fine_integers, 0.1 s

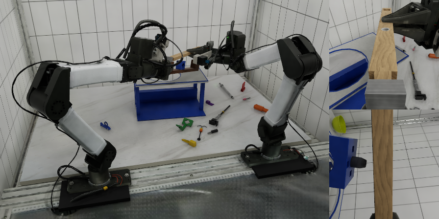R 347 -93 301, 53 85 2, 7 -6 100, 12. L 239 21 289, 67 -69 -27, -71 -70 1, 24. Camera -759 259 685, 85 -19 -49, -22 -98 0
34744,-9268,30143,6356,18955,19751,1163,23947,2129,28876,20194,-8394,15248,2397

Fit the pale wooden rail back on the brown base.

33944,-8757,30226,6271,19047,19812,0,23951,2112,28860,20203,-8376,15258,0
